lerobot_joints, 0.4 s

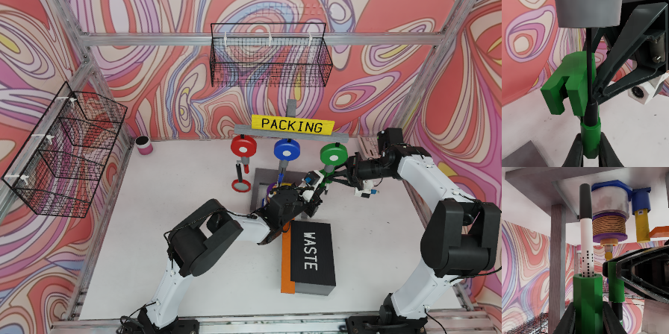R joints -4 101 81 -48 -53 117, 394 -195 196, 27 78 -56, -94 33 0, 23. L joints -51 124 69 50 2 0, 372 -164 160, 60 -80 -9, -80 -60 0, 14. Camera -114 67 872, 63 -1 -78, -2 -100 0
{"right_j1.pos": -3.7, "right_j2.pos": 101.0, "right_j3.pos": 80.8, "right_j4.pos": -48.0, "right_j5.pos": -52.9, "right_j6.pos": 116.6, "right_grip.pos": 24, "left_j1.pos": -51.3, "left_j2.pos": 123.8, "left_j3.pos": 68.7, "left_j4.pos": 50.0, "left_j5.pos": 2.2, "left_j6.pos": 0.4, "left_grip.pos": 14}

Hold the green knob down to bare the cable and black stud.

{"right_j1.pos": -4.0, "right_j2.pos": 101.9, "right_j3.pos": 79.1, "right_j4.pos": -46.9, "right_j5.pos": -52.3, "right_j6.pos": 116.6, "right_grip.pos": 0, "left_j1.pos": -51.3, "left_j2.pos": 123.8, "left_j3.pos": 68.8, "left_j4.pos": 50.2, "left_j5.pos": 2.1, "left_j6.pos": 0.4, "left_grip.pos": 0}
